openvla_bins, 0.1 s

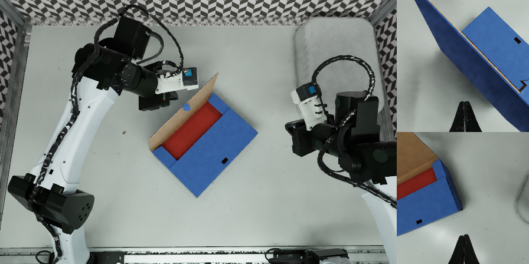R 219 -12 693, -38 -22 90, 90 -34 29, 0. L -61 -86 702, 51 17 84, 6 97 -23, 0. Camera 851, 1 -25 -97

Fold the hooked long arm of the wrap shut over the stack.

128 128 128 128 128 128 0 128 128 128 128 128 128 0
